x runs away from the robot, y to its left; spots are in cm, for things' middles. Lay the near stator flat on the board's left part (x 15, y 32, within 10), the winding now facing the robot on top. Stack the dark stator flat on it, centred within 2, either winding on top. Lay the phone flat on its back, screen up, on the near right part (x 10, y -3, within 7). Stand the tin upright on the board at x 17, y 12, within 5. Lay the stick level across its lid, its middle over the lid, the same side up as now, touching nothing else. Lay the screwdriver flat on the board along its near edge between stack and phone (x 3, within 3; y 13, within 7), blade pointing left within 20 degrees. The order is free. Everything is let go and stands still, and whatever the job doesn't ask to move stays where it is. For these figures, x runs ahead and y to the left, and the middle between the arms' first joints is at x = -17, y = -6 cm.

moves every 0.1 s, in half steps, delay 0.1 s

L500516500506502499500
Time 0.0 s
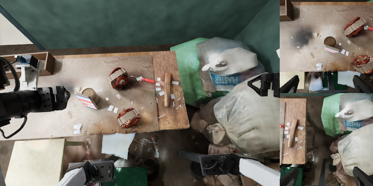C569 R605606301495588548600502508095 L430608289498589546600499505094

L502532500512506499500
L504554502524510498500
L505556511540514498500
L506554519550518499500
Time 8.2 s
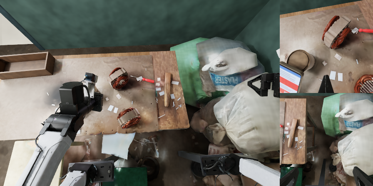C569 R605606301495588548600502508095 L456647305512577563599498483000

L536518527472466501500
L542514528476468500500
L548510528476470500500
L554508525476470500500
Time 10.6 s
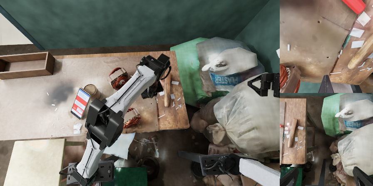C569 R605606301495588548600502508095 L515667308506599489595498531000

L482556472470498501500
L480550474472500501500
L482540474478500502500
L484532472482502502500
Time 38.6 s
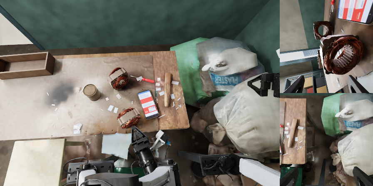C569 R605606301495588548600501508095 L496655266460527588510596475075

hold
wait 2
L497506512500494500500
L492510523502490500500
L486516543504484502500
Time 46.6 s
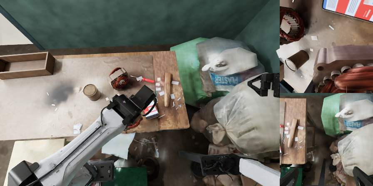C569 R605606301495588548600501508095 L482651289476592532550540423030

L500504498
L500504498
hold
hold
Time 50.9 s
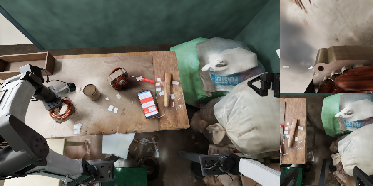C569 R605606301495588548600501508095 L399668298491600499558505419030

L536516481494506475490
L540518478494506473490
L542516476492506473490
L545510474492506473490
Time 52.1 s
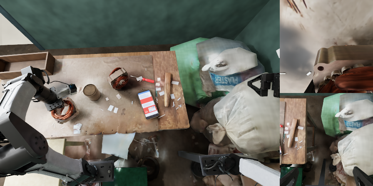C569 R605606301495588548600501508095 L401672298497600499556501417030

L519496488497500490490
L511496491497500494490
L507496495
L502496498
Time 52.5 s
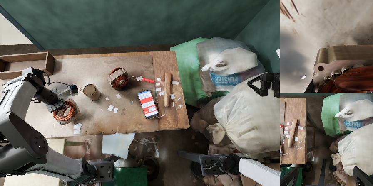C569 R605606301495588548600501508095 L403672296501600497556497417030

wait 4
L498498502
L498496502
L498498504
L498498504
L498498504
L500504504
L498510504
L500516504
L500522504
L500524502
L500526502
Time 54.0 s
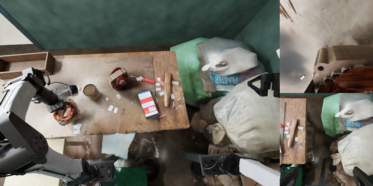C569 R605606301495588548600501508095 L403672296501600497556497417030

L500526500
L502528498
L502528496498500500527
L505528494498500500527
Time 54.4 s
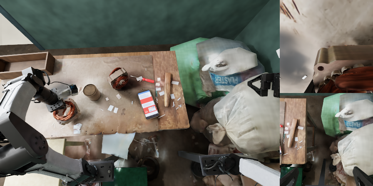C569 R605606301495588548600501508095 L403672297501600498556498417032

L503528494498500500524
L498536502
L498544504
L498542504
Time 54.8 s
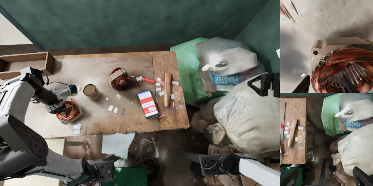C569 R605606301495588548600501508095 L404670296501600497556497417056

L495520506502500502500
L493494509506500505500
L493456511509500507500
L493428511513500509500
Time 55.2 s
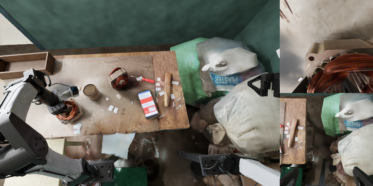C569 R605606301495588548600501508095 L404673295502600497556496417056

L495402512517500512500
L499384514519500514500
L522400518521500514500
L547424518519498516500
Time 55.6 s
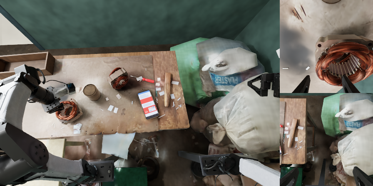C569 R605606301495588548600501508095 L404660297497600505556506417056

L570450520519498516500
L577468519519496516500
L572478523520492518506
L563478532526490520506
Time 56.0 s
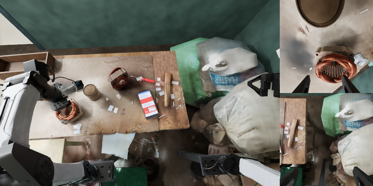C569 R605606301495588548600501508095 L418655298493599511552513416059

L563476540532488523505
L560476542538488526500
L560476546542486528500
L560478548546486528500
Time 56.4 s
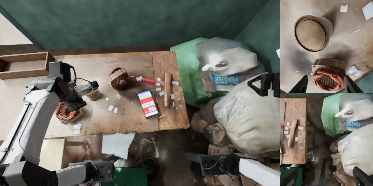C569 R605606301495588548600501508095 L432655301484597520550525417064

L560478552551484531500
L559478554555484531500
L559476556559484531506
L557472559563482532506
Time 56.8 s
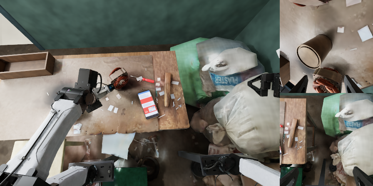C569 R605606301495588548600501508095 L446658304472589535543544421066

L559470562565482532500
L558468564566482530500
L560474564566482530500
L561480560566482530500
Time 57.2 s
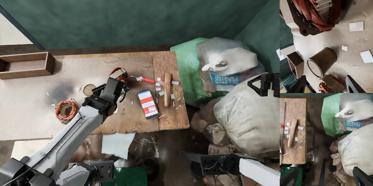C569 R605606301495588548600501508095 L458658309460574554534567434069

L561478556566482530500
L563472556568482528500
L538464546556482519500
L538456548557484515500
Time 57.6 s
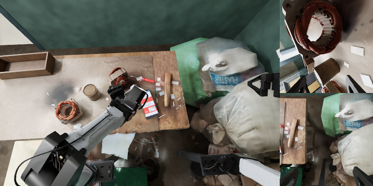C569 R605606301495588548600501508095 L469663313449555566521582447069

L540448548557486513500
L546452546555488513500
L539460534543490508500
L532458529540490506500
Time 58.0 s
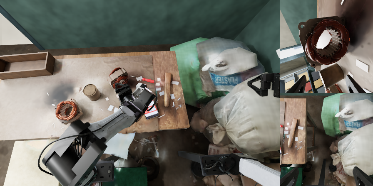C569 R605606301495588548600501508095 L474662318445542572516590460069

L528456529540490506500
L528462527538492505500
L526468520533492507500
L524466520530492507500
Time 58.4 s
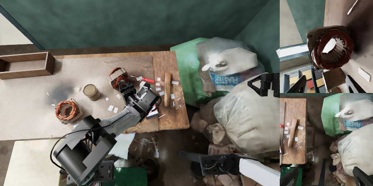C569 R605606301495588548600501508095 L478661320443532575512594469069

L524466520530492505500
L524466518530494505500
L523468516528494505500
L517470512524494504500
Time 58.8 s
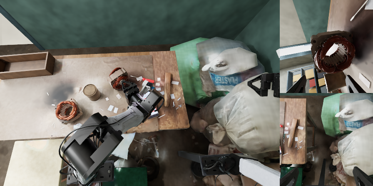C569 R605606301495588548600501508095 L481661322442525577509596475069

L509470509520494502500
L507470509518494500500
L505472507518494500500
L505472507516494499500
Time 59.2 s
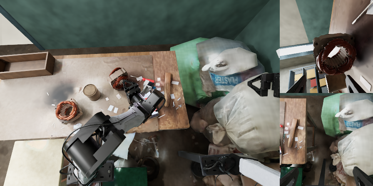C569 R605606301495588548600501508095 L482660322442524578508597477069

L504474504516492499500
L504480502514494499500
L504486502510496499500
L502492502506498499500
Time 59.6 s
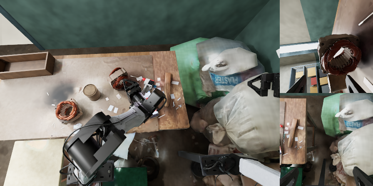C569 R605606301495588548600501508095 L482657323440519578509598483069

hold
hold
hold
hold
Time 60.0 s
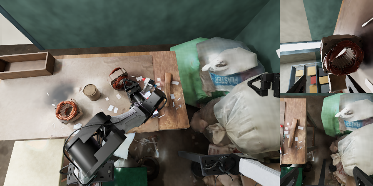C569 R605606301495588548600501508095 L482657323439518578509598485069

L491504511
L482508520498498500500
L471512534
L458518544496496500500
L468516537
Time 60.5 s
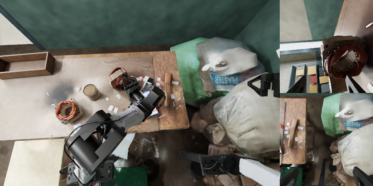C569 R605606301495588548600501508095 L479657327437516576509599486069

L475516534
L483514533496506498500
L483514533498506498500
L481514528498506498500
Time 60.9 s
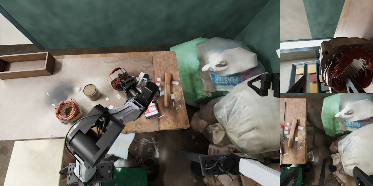C569 R605606301495588548600501508095 L475658331436516575509599486069

L486514525496506498500
L488512519496508498500
L488512519496508498500
L488514517496506498500
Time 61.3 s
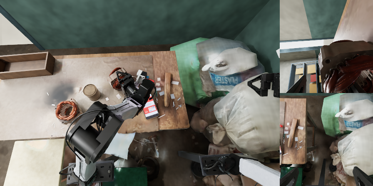C569 R605606301495588548600501508095 L473659335436516575509599487069

L489516515496506500500
L491516515494506499500
L493514513496506500500
L495512510496506498500
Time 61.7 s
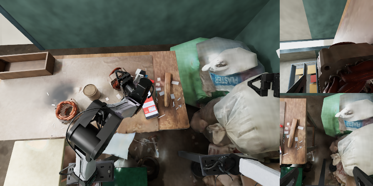C569 R605606301495588548600501508095 L471660336436516575508599486069

L497508508498506498500
L499508506498506498500
L499508506496506498500
L498510504496506498500
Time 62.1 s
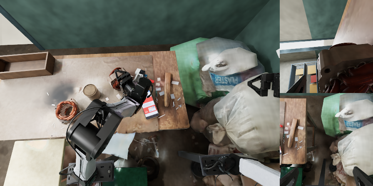C569 R605606301495588548600501508095 L471659337436516575509599486069

L498510504496504498500
L498508500
L498506498
L498506496
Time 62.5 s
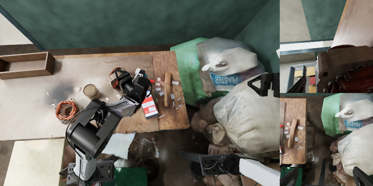C569 R605606301495588548600501508095 L471660338438518576510598485069

L498502498
hold
hold
hold
L500498500500500500460
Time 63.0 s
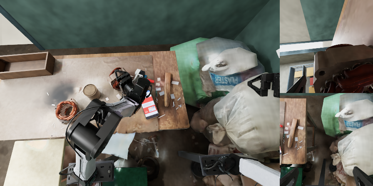C569 R605606301495588548600501508095 L471661338438518576509598484069

L500498500500500500460
L500498500500500500460
L502498500502500498463
L502498500502500498464
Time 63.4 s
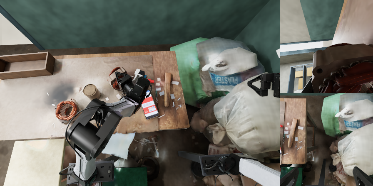C569 R605606301495588548600501508095 L470661338438518576509598483037

L502498500502500498464
L502496500498500496490
L500494502495500491490
L497492506487500487490
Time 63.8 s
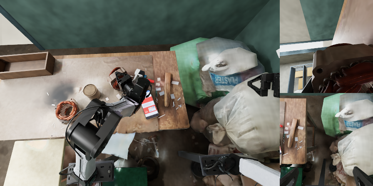C569 R605606301495588548600501508095 L470661338438519576509598483037

L495488508482500480490
L495484508476502476490
L495480508472502473490
L495474508466504471490
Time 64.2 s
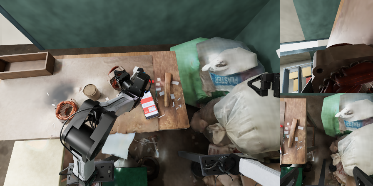C569 R605606301495588548600501508095 L468661340438532572519595474037

L497470506461504468490
L500462504459506468490
L502456500459506468490
L506446497461508468468
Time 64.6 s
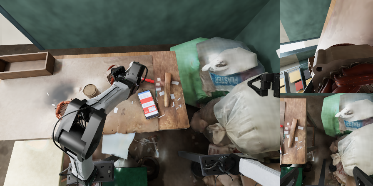C569 R605606301495588548600501508095 L465661342445556562535583456031

L506432499465506469469
L503416508470502471469
L500400518476500474469
L493382530484498474490
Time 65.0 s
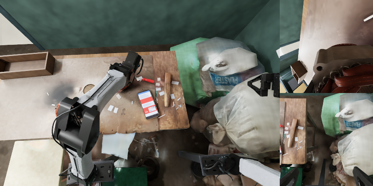C569 R605606301495588548600501508095 L467664339457579544546560435031

L487364535490498475490
L485358537507500485490
L485362533521500494490
L486364525515502493490
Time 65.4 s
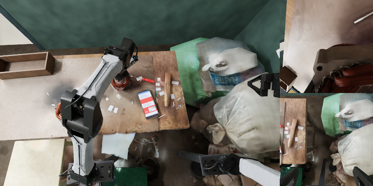C569 R605606301495588548600501508095 L467662341468591527556541428031

L490364521505504486490
L491364527511504489490
L488368527521504494490
L485380513522506500490
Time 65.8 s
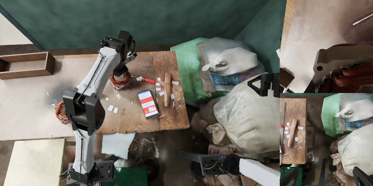C569 R605606301495588548600501508095 L467658343474594521560533427031

L488392505520508502490
L489398507520508502490
L491396515524508502490
L492396519526506500490
